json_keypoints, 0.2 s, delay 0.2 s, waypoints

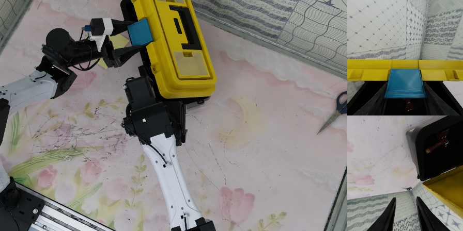R 364 -67 211, 41 -27 -87, 87 39 30, 40. L 508 135 244, 65 -76 6, -76 -65 2, 64. Camera 132 -153 1199, 23 11 -97, 42 -91 0
{"right": {"points": [314.5, -34.0, 315.2, 338.1, -78.0, 202.1, 390.2, -55.0, 219.7]}, "left": {"points": [430.1, 226.3, 236.5, 476.1, 108.0, 244.9, 540.0, 162.8, 243.6]}}

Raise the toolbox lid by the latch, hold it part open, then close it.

{"right": {"points": [316.0, -32.0, 312.1, 338.8, -77.2, 199.1, 391.6, -53.7, 216.6]}, "left": {"points": [428.2, 229.9, 188.2, 489.1, 124.6, 196.1, 522.5, 152.9, 195.3]}}
